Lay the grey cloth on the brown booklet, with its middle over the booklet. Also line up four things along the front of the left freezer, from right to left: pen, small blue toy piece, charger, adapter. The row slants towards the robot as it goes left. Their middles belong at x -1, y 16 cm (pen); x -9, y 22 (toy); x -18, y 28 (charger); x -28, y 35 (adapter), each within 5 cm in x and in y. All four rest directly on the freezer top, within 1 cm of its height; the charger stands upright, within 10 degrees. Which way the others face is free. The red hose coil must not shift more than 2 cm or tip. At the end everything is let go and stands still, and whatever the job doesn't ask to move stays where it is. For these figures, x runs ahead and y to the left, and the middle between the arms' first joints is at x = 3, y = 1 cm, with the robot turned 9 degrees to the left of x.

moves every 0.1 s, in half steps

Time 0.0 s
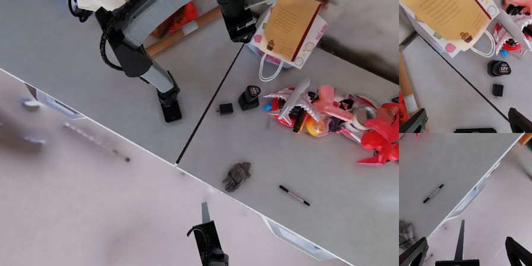C580 R585630180545589511524500403093 L535631349543590511525499403093

R505514507501504503500 L501512489
R507526516502510505500 L502524480501502503500
R516558537501520510490 L501550457502502504495
R523580552502532513490 L500564443505502503495
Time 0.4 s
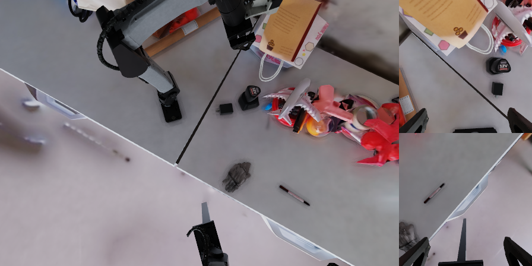C580 R586636184541591510521501402087 L536638345540591509521500402090

R532608569502546513485 L497586425508500502493
R542622577501558510490 L497598420510498499495
R542628584500566504485 L496610417513496498492
R543626586498572499490 L496610422513494494495
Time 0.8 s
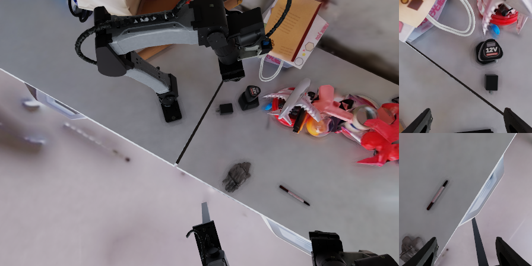C580 R588657198532595501502501400068 L533657327535593508512504401081

R539624589498574492485 L493610427515490490493
R535624591498576487490 L489610430514488487495
R527624591496574482486 L485606434513488485493
R521620592497572477491 L483602440513488482495
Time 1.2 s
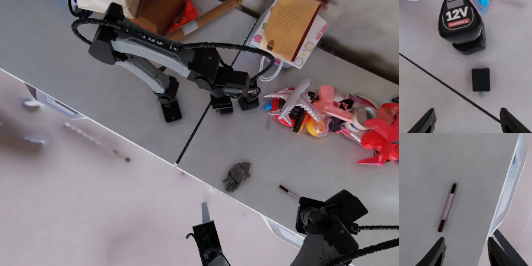C580 R591679215530595489473497404050 L527678313534593513506512401073

R514600577497564477490 L488580456509486480495
R512580560498556476494 L493562468507484479500
R511548534498544478495 L503538483504484481500
R513526521499534481500 L504528493503486486500
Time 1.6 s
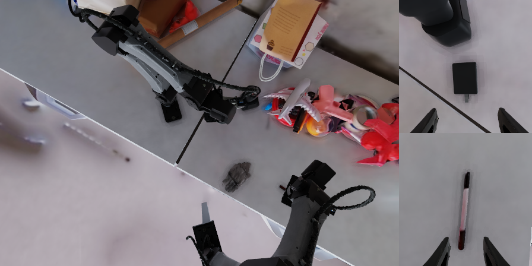C580 R591694225533593481452499412041 L524689305539591516507514401070

R513506510499522486500 L506514501504488489500
R512498502497514489500 L503506506504490493500
R508494498495508493500 L501502510505492496500
R505494496494504494500 L498502512505494498500
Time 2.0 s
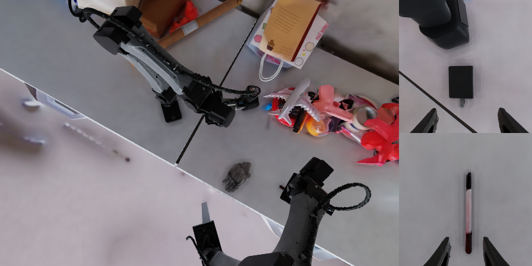C580 R592694226535592480446503416041 L525690304542589516511513401070

R504496498493502496500 L497504514507494499500
R502496497493502496500 L495504513507496499500
R502498497492502498500 L495504513506496501500
R498500495493500501500 L495504509
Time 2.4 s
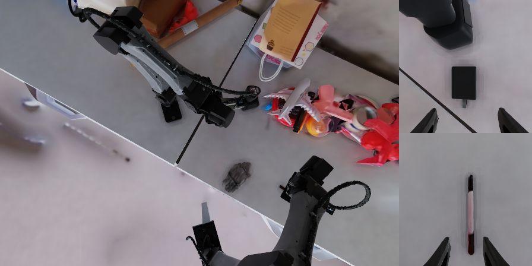C580 R593694227537591479445503416041 L525690305543589519513515402070

R497500494 L496502507
R495500493 L495502504
R498500496 L495502504
L496502502
